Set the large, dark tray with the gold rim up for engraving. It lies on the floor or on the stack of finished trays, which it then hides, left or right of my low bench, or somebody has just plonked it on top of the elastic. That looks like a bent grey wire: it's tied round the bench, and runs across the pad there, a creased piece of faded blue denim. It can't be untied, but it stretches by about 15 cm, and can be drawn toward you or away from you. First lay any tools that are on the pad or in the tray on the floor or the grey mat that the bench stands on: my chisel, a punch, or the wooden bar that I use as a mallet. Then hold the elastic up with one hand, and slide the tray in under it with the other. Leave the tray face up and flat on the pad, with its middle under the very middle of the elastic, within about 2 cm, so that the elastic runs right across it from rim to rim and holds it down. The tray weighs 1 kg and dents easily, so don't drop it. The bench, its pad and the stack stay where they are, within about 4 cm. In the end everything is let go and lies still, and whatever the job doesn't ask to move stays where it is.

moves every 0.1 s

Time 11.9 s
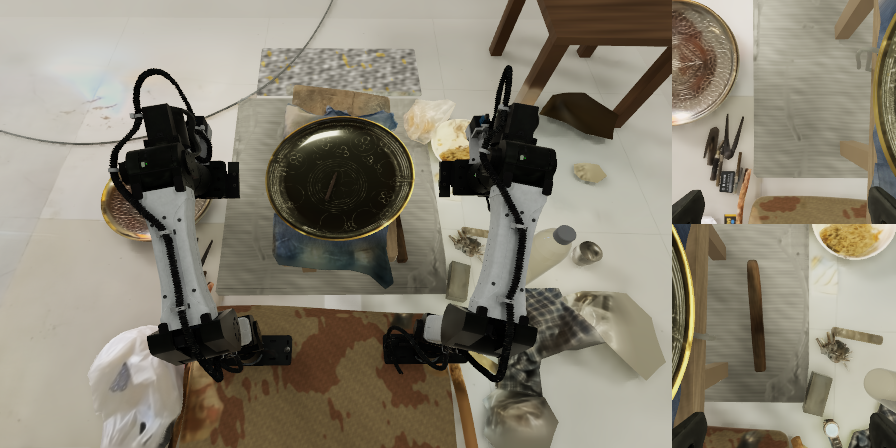C562 R565659359500588548600500501094 L436658356500587549600499502094

R485502500501502500494
R470503501502504501494
R471502501503505501500
R472497500506509500490
R472494501507512500494
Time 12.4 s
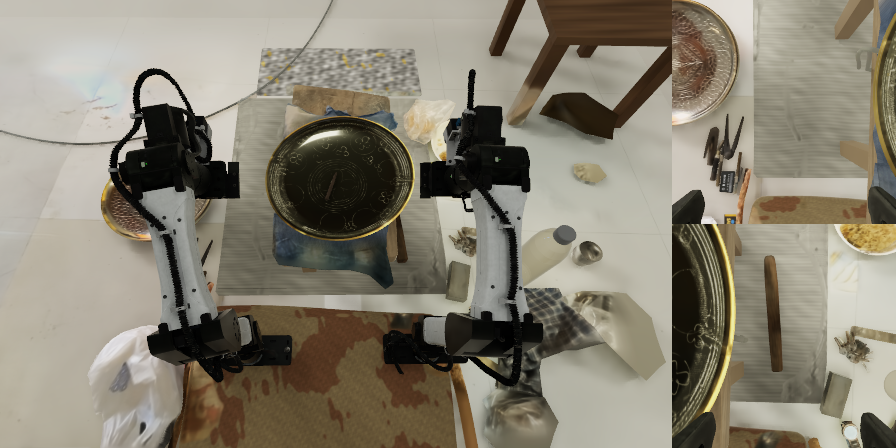C562 R553662359498588547600501501082 L436658356500587549600499502094

R466496501507512500495
R465497502508513500490
R467498503508515500494
R469496503508516501495
R469496505508517501489
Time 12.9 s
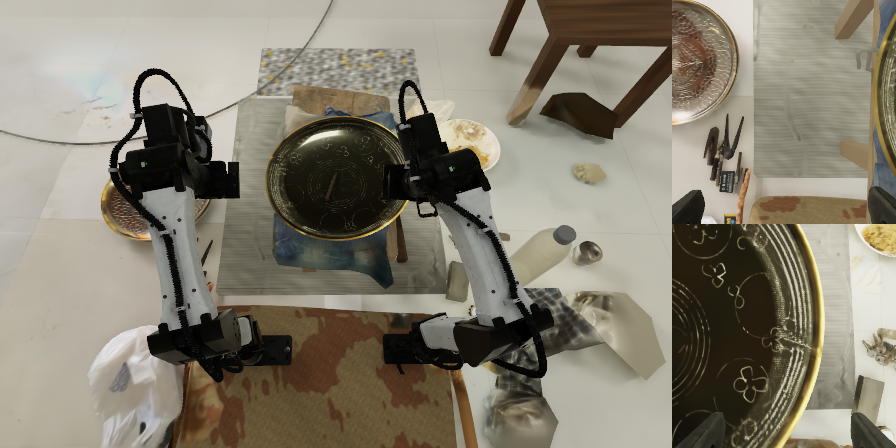C562 R535663359501586551600501496070 L436658356500587549600499502094

R468499507507517501494
R467501509507516500495
R466498510508516501489
R465493510510516501494
R465491510511515502495
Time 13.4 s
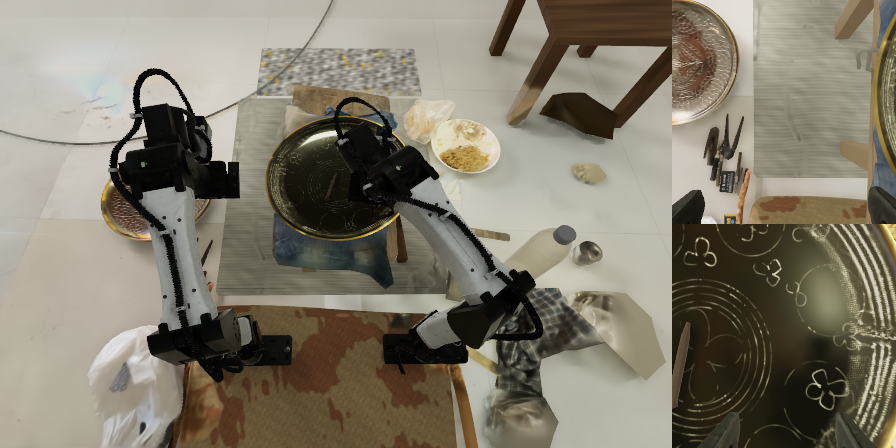C562 R517667360507585552599501486056 L436658356500587549600499502094

R465492508510515502489
R468493507509514501494
R472493507509513501495
R481494505507512500500
R488494503506511499494
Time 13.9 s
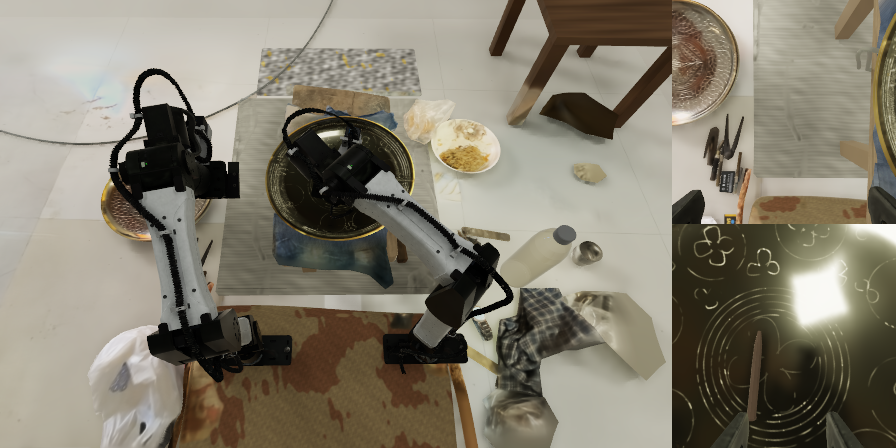C562 R503668363509582557597505478045 L436658356500587549600499502094

R492493502505509498493
R494494501505508497494
R497495500504506496500
R499496500503506496500
R500496500503505496500
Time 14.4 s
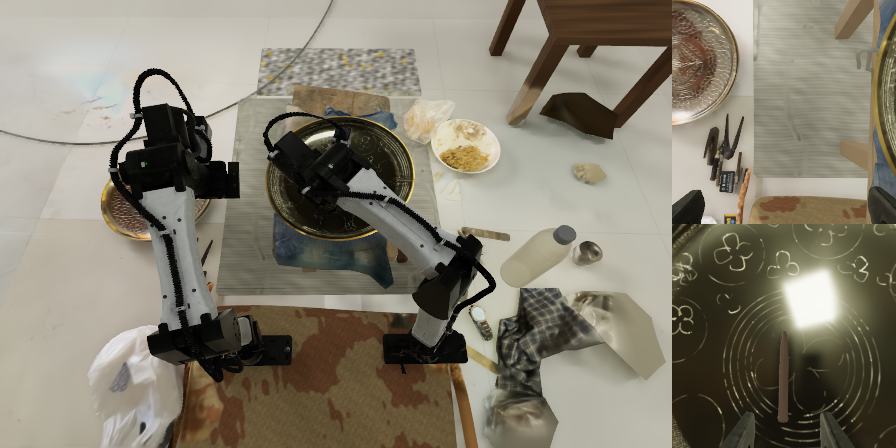C562 R496667364510580559595509471038 L436658356500587549600499502094

R499495501503505496500
R499496500503504495500
R500496500503504495500
R504496499503503495500
R506495500503503495500
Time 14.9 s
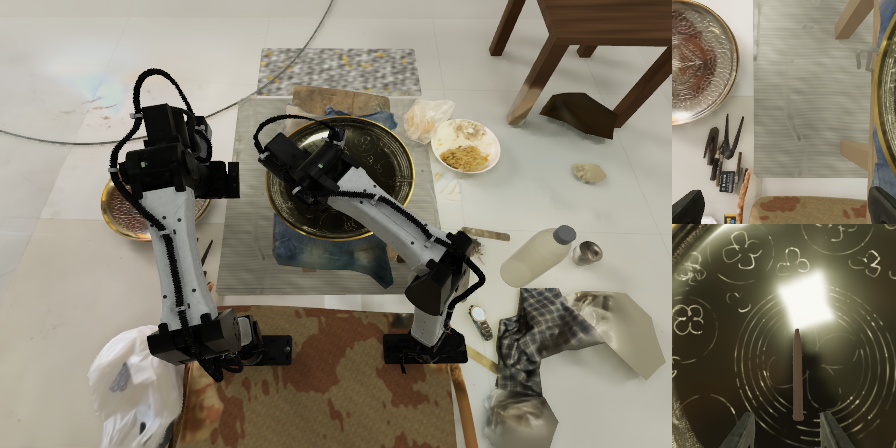C562 R493668364511580559595509470038 L436658356500587549600499502094

R508494500503503495500
R507494500502502495500
R507495500502502495500
R507495500502502495500
R506497499502502496500
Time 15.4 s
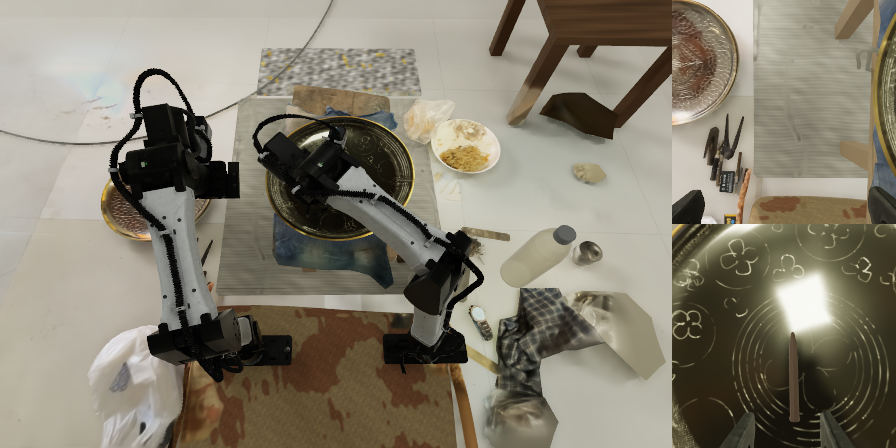C562 R494667364514579560595507468038 L436658356500587549600499502094

R504498499501501497500
R503499500
hold
hold
hold
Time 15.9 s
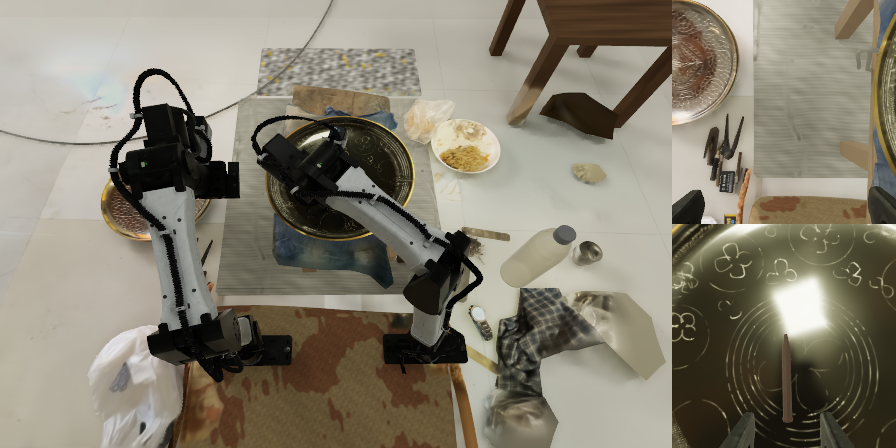C562 R495666364516578561594505468038 L436658356500587549600499502094

hold
R500512505498500498500
R501523510497499496500
R502532514496499495500
R503537517496499495500
R502533520498499497500
R500528519
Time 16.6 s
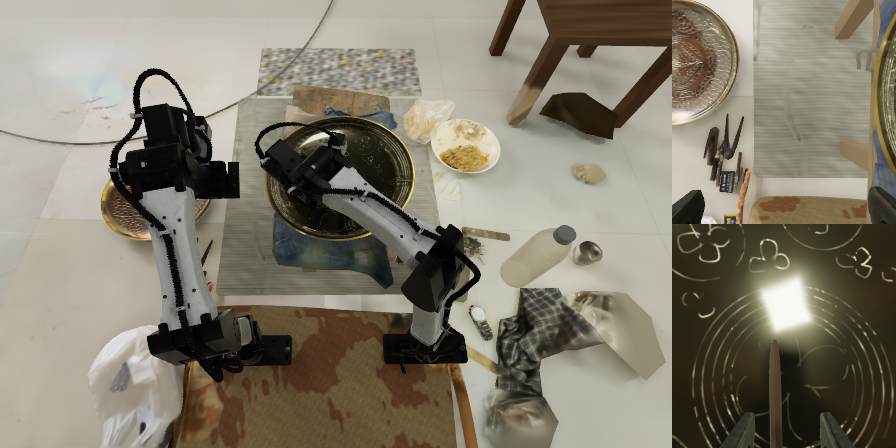C562 R498676367522579557594497467038 L436658356500587549600499502094

R498519514
R497511510500498502500
R497507507500498502494
R498506505499498502494
R499507504499499501488
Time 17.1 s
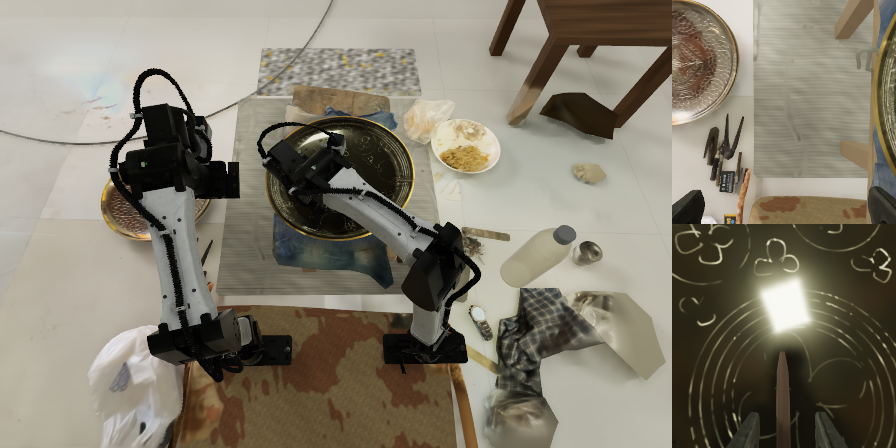C562 R497679369522579558595498468030 L436658356500587549600499502094

R500507504499499501488
R500506502498499501488
R499505501498499501488
R499505498497499501490
R499505497497499501492
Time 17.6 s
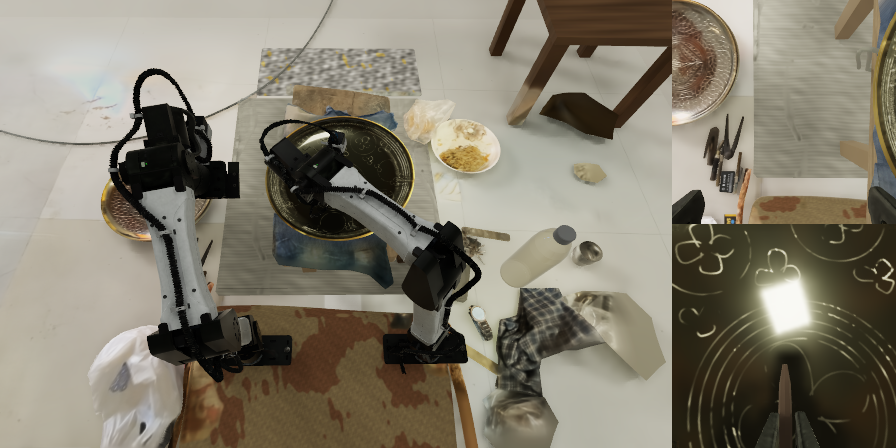C562 R497679371521578559595498468008 L436658356500587549600499502094

R499505496497499501494
R499505496497499501495
R499505496497499501495
R499505496497500500495
R499493497499500502504
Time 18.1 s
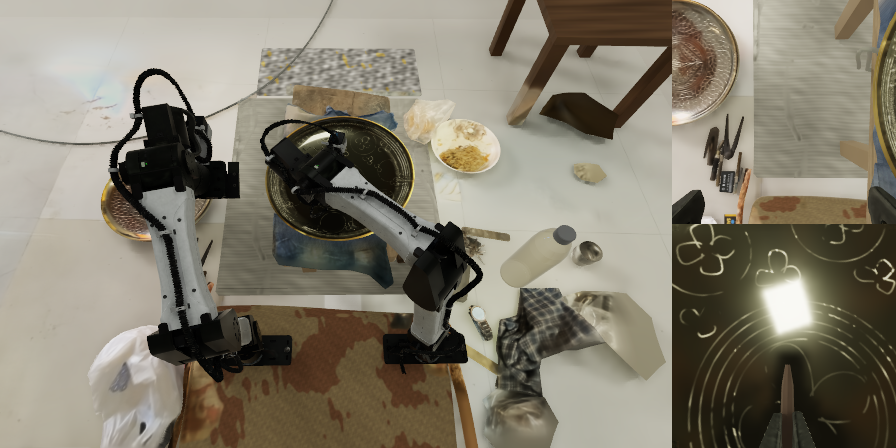C562 R497679371521578559595499468006 L436658356500587549600499502094

R499481497500500503500
R498467498502500505500
R499454498504500506500
R502447502507501505500
R504447502508502504500
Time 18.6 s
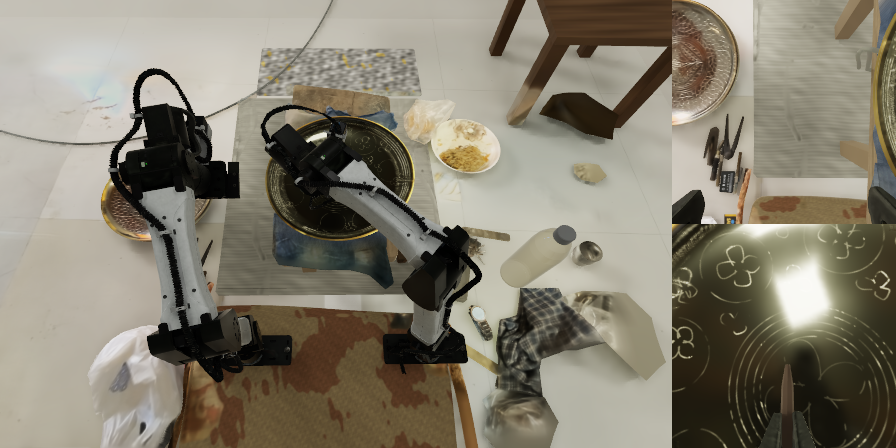C562 R495669370512580559595508470006 L436658356500587549600499502094

R506463502506502500500
R507477502505502498500
R508487502504502497500
R506488503505502498500
R506487504505502498500
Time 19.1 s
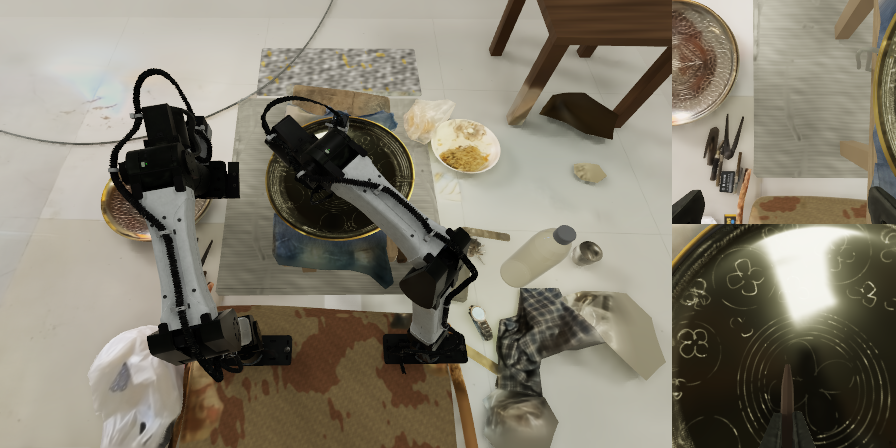C562 R495665369511580559595508471006 L436658356500587549600499502094

R505487505506502498500
R505486505506502498500
R505488505506502499500
R504491504504502499500
R503495502503501499500
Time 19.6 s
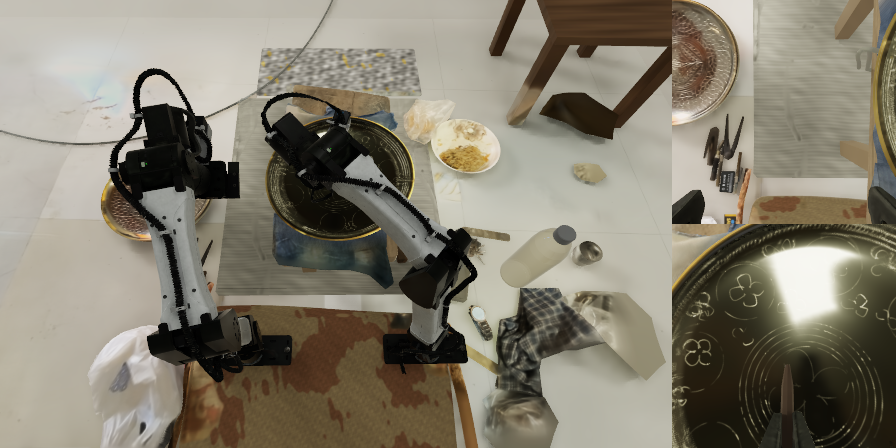C562 R496662370513578562595509470006 L436658356500587549600499502094

R501497501
hold
hold
hold
hold
R514499503499499500500
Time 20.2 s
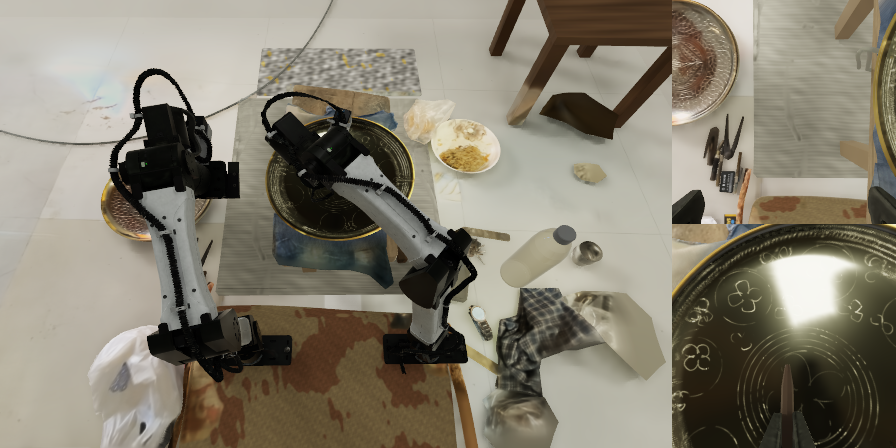C562 R497661371514577563595508469006 L436658356500587549600499502094

R528497507499497500500
R533496508499496500500
R536488509501495503500
R533484509502492505500
R534487510501491505500
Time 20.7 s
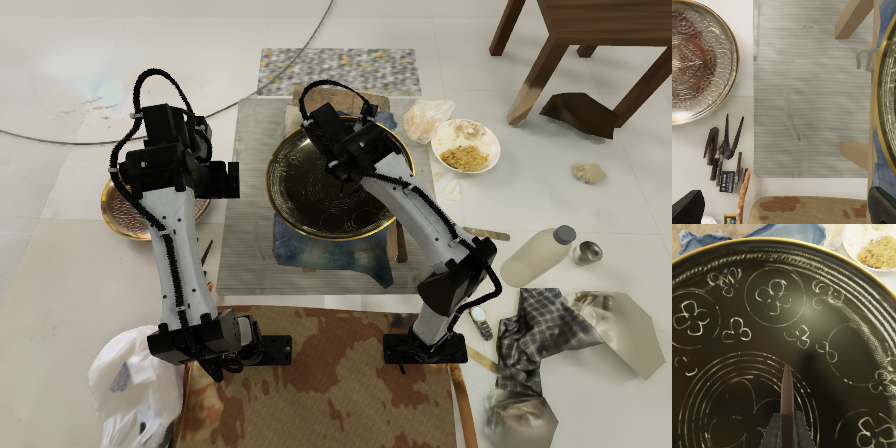C562 R513661374518577561595502469006 L436658356500587549600499502094

R523490509501491505500
R520491509501490505500
R521492510501489505500
R530491512501490505500
R522489509502491505500
